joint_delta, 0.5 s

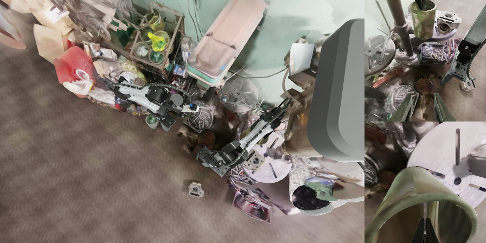R joints -9 89 83 -79 13 -2, 278 -318 645, 6 -23 -97, -13 -97 23, 4. L joints -69 32 46 -46 -4 -3, 92 34 708, 37 -76 -54, -90 -44 0, 30. Camera -171 -114 1680, 19 17 -97, 67 -74 0

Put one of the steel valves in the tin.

R453520429536448526496 L500500500500500500499
